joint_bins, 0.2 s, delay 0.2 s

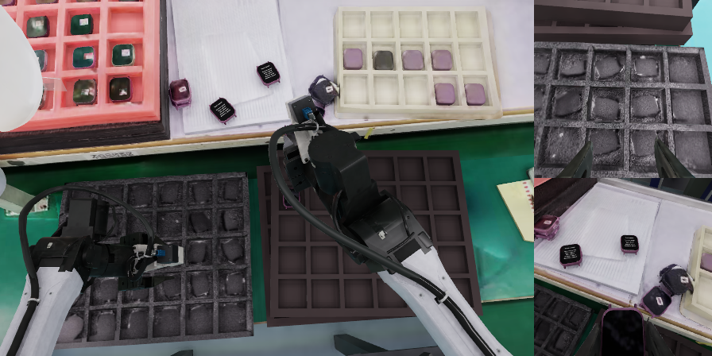R joints 28 94 95 -35 11 1, 435 -98 329, 81 23 -54, 33 -94 9, 38. L joints -5 91 63 -60 39 85, 270 172 126, -2 -63 -78, -100 1 2, 53. Camera 175 -21 949, 30 -3 -95, -9 -100 0

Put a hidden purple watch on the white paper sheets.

129 163 174 105 124 128 75 128 128 128 128 128 128 150
